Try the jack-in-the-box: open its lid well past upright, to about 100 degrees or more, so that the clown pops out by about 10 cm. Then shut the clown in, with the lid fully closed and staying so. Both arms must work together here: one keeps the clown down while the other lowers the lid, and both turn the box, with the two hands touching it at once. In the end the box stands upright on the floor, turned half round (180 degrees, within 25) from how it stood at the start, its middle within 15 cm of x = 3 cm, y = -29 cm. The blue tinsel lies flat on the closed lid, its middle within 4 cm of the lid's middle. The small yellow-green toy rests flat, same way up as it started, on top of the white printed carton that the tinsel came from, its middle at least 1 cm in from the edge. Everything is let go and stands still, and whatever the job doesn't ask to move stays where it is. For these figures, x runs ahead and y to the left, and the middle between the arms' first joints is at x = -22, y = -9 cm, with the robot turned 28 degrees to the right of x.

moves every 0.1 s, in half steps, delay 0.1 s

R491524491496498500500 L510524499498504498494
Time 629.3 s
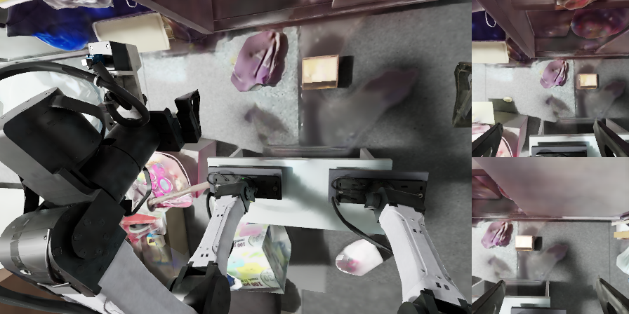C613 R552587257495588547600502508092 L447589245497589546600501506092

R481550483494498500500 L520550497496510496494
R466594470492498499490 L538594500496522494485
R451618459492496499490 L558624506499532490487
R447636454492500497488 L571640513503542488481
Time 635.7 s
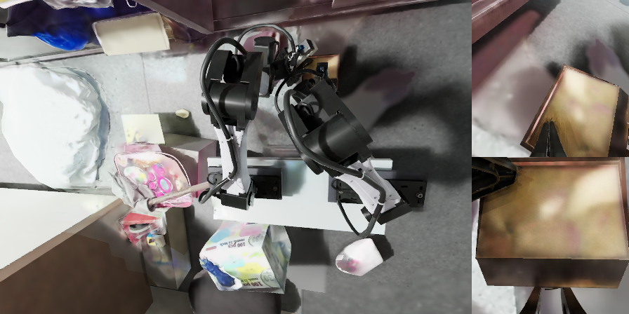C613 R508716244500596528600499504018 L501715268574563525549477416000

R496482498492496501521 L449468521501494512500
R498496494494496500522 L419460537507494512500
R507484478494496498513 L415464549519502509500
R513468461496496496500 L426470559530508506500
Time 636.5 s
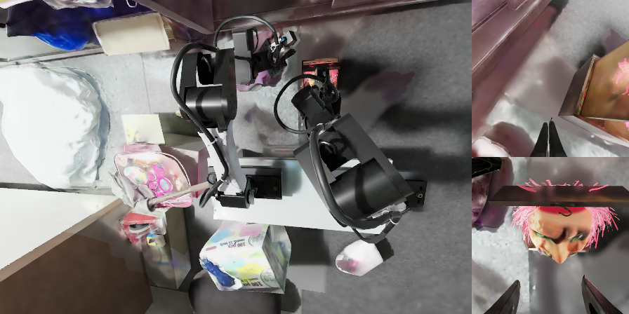C613 R508700240491594533599507508070 L487713276570566528548486413000

R536440474516512531514 L489500515521512491500
R521440491511512543500 L495492508514510493500
R500448506502510554500 L498486506510506495500
R486454507494506564500 L495486508508504495500
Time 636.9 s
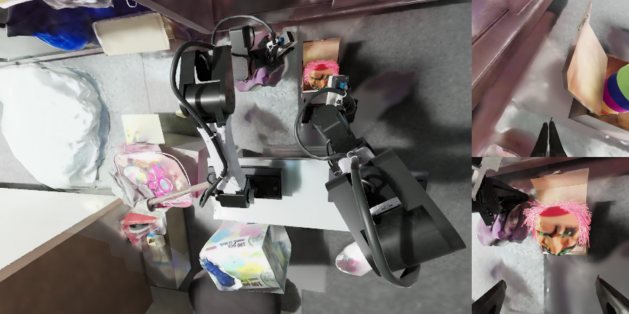C613 R510683243469580552594533505091 L486714278573562529542492410000

R475466520483498571500 L496490506506502496500
R470474530475490577500 L494490506506502496500
R463486542467478580500 L494490506
R453492551462468584500 L494492506
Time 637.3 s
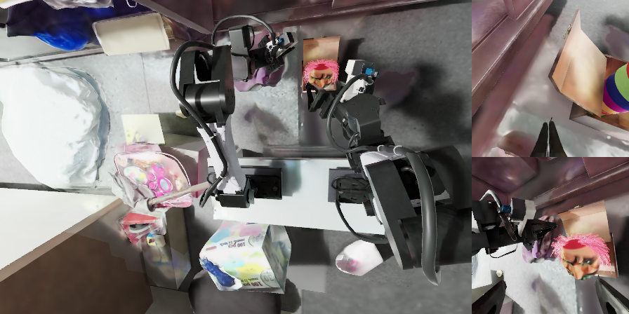C613 R508674252446564554578563503091 L486714278574561529541493409000

R446488537454456595500 L496494506
R441486514443444603500 L498496504
R453496483451454577500
R468502462461466548500
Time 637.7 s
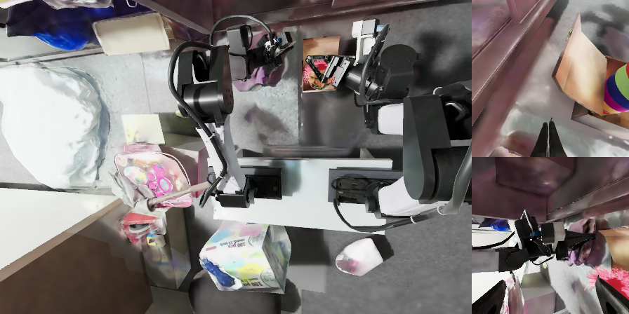C613 R502669267412535533538592503091 L485713278575559530541494409000

R483510455470480524500
R492520471477490513500
R497526480480496507500
R499530484482498505500
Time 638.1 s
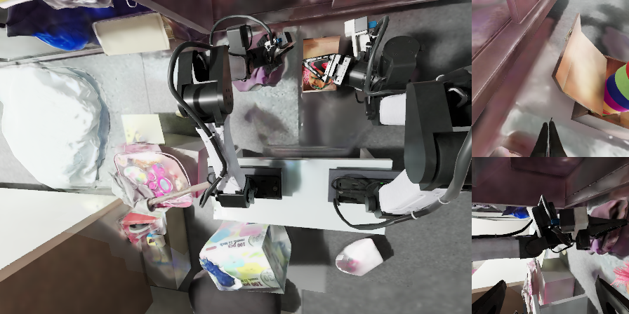C613 R500667263407528524529596499091 L485713278575559530541494409000

R501526488486498503500
R502516494492500501500
R502508500
R502506500
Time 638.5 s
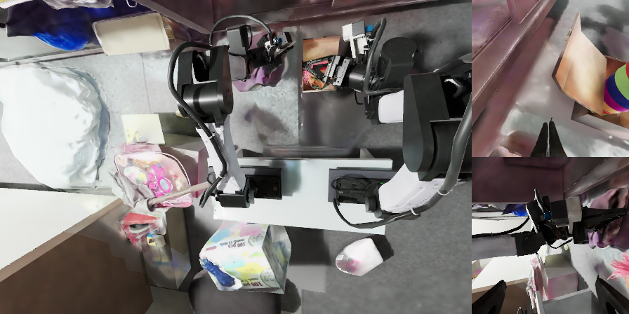C613 R500670261406528521527596494091 L485713278575559529541494409000

R502504500
hold
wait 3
R500504498 L502502500
R502508494 L504504500
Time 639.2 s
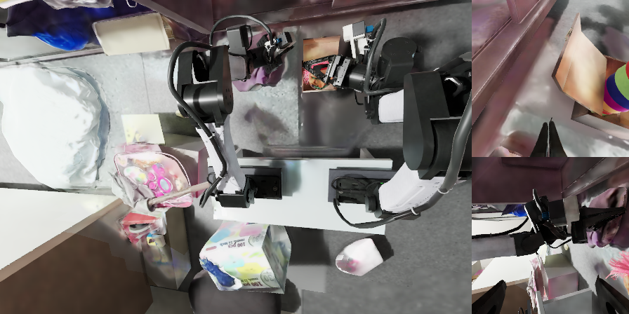C613 R500670261406528521527596493091 L485713278575559529541494409000

R505516488498502498500 L508510501500502498500
R507522482494502498500 L514516499502504498500
R507548480494502498500 L520522497502506498500
R505572480492502497500 L523526491502508496500
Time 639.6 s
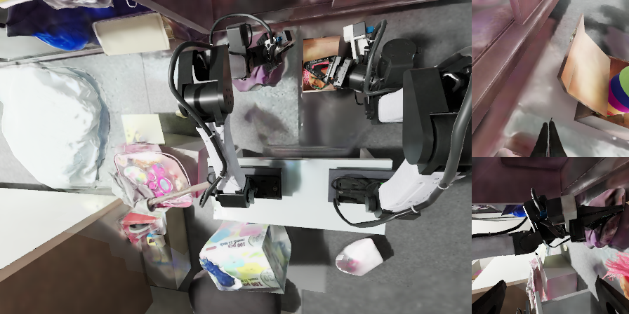C613 R500672261407528522527596494091 L485714280575559530541495409000

R507590480492502497500 L529522492502508496500
R507588490 L535516492504510496500
R506562496 L533510492504508496500
R509564493 L535510492502508496500
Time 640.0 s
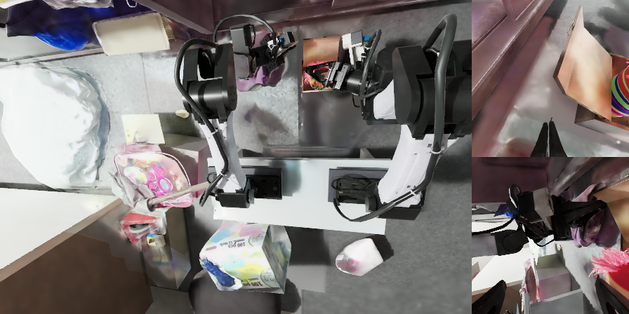C613 R501686259407529522527596490091 L487716280576558529538496408000

R510568493504500500500 L539510490500508496500
R509558491 L535510490500506496500
R513556479502500500500 L539506490498506496500
R518552475508498501500 L541506491496506496500
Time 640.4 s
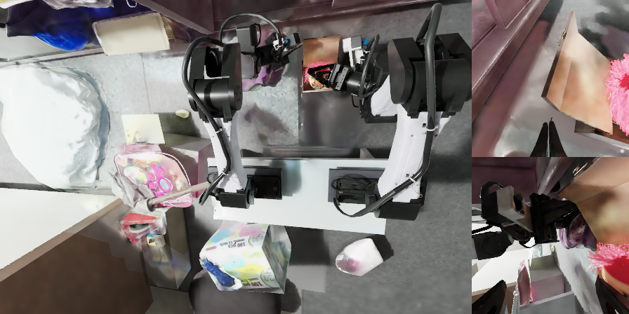C613 R503696258407528523527596491091 L491717280577557528535498406000

R518548475510498501500 L539500492498506496500
R514536475510496501500 L534496494498504496500
R505514482510494501500 L525488490498504496500
R501504488508494501500 L519482487496506496500
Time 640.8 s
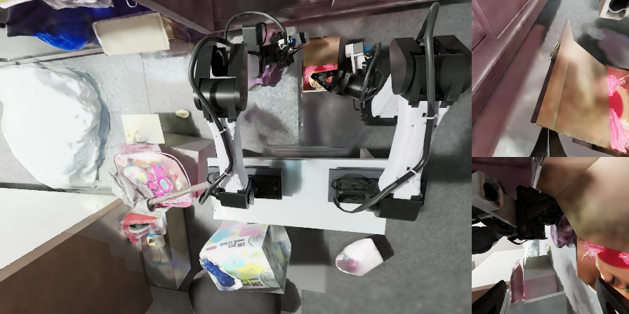C613 R506703256407526524526596495091 L495716280578556526533498406000

R499500490506496500500 L520468475494508496500
R499502492 L520452469494510496500
R501502492 L521438461494510494500
R501502492 L521434453492510493500
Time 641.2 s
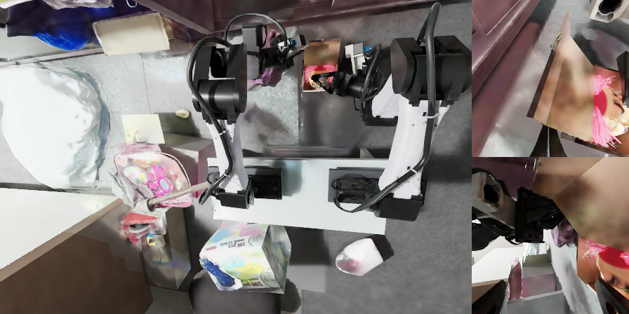C613 R506703255406525524525597499091 L495713275579557521532491406000

R500502494 L522444437487506491500
R500502494 L521454427483504491500
R500502494 L521474425481502491500
R500502494 L519488427480500493500
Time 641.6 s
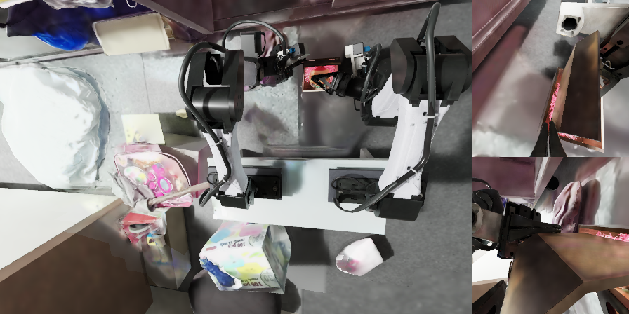C613 R506703255406525524525597500091 L496708266581557516531483406000

R500502494 L518500433482498495500
L516504445488496495500
R514500497 L515506461492496497500
R530500496500504500500 L512510463490498497500
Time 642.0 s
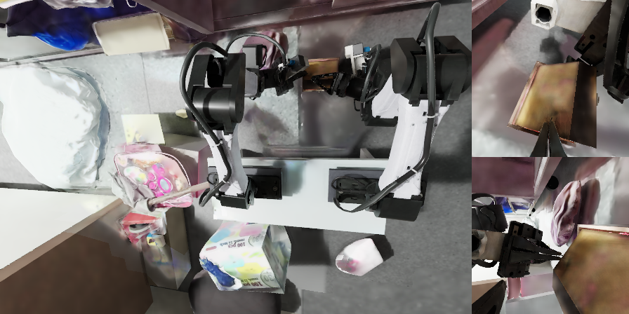C613 R506703254406526523526597498091 L497709258582556514532477408000

R552490501508504495500 L512512467492500499500
R566482504515504491500 L512514469494500502500
R574484499521502481500 L512516469494502506500
R576490495530498474500 L512520467493504508500
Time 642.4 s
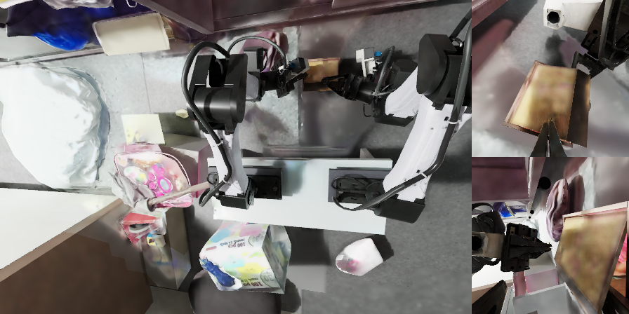C613 R515704252407528524525596487091 L498709257582556515532477408000

R559496486536490466495 L510524469497506512500
R541504487540486465495 L508526468499506514500
R527506488534484466493 L508528468501508514500
R523508487524488469493 L506528470501508512500
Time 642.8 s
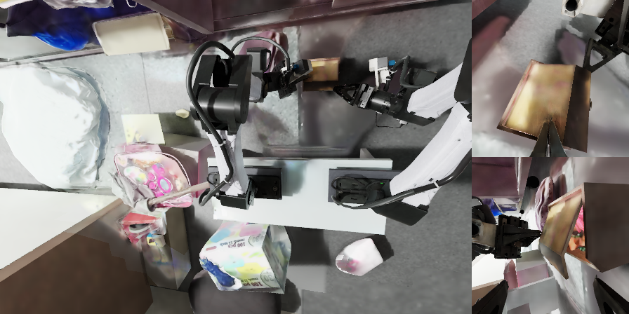C613 R523705246410537524536593490086 L499710256580558514531479407000

R523508491518492471493 L504526470501506512500
R522508499514494473493 L504524472501506512500
R520506501512496477493 L504524472499506510500
R518504505509498481493 L504522474499506510500
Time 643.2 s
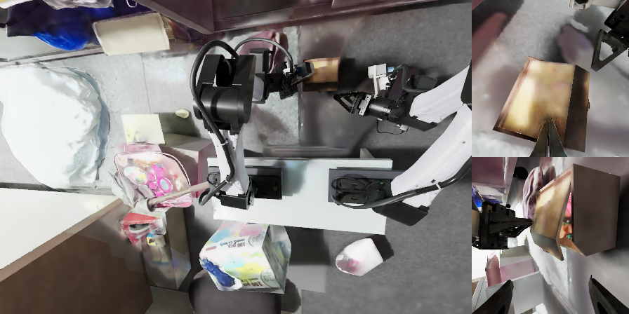C613 R525709240415548522548588495074 L500712255578561514530483406000

R515498511509498485493 L504522474499504510500
R517500515509498485493 L502524474499506512500
R519500517511498485493 L502528474499506514500
R519502517511498483493 L500530472499506514500
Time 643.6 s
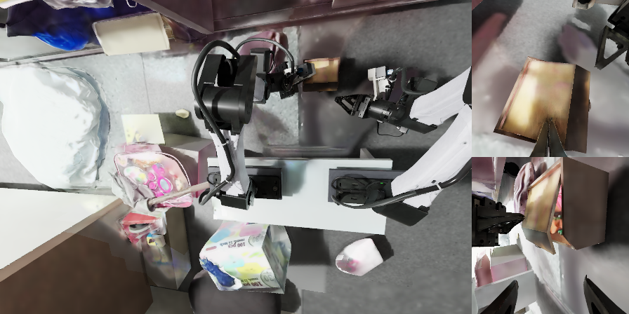C613 R526710239418553521553585496063 L500712255578562514528485405000

R515498517511498487493 L500528474499504514500
R513494519509500491493 L500528474497504512500
R511490521509500493493 L500526472495502512500
R509488521508500495493 L500526474495502510500
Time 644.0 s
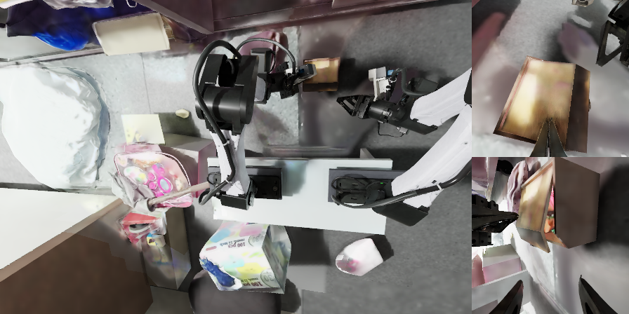C613 R527712239420556521556582497053 L500712255577562514528487405000

R509488521508500495493 L498526472495502510500
R509488521510500497493 L500526472495502510500
R507490518508500497493 L498522474495502510500
R503494508504500498493 L497516478494500506500
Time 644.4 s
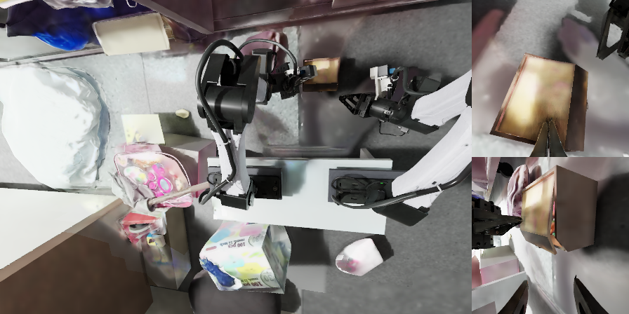C613 R528711241421556523558582500044 L500715254575565513527487405000

R500496502502500500493 L498500494
R500500500500500500493 L498500496
R500500500500500500493 L498500496
R500500500500500500493
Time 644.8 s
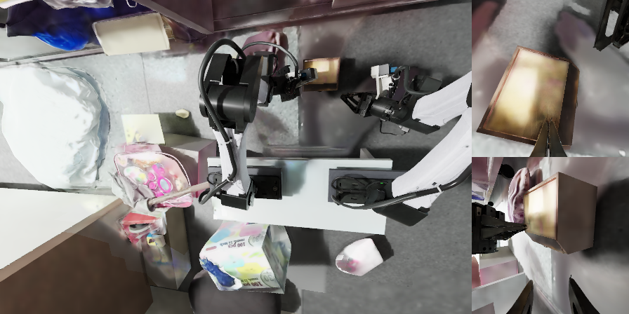C613 R528710241421556523558581501033 L500716253574566512527487405000

R500500500500500500493
R500500500500500500493
R500500500500500500493
R500500500500500500493
